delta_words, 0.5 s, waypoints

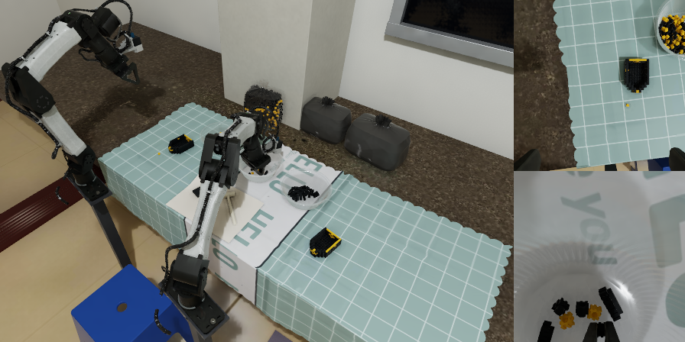R 12 903 950, 22 97 6, 59 -9 -80, 6. L -443 611 1126, 33 89 31, 71 -2 -70, 94. Camera 921, 0 69 73, 100 0 0

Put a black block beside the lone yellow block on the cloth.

R up 1 tipaway 0 close 6 L right 0
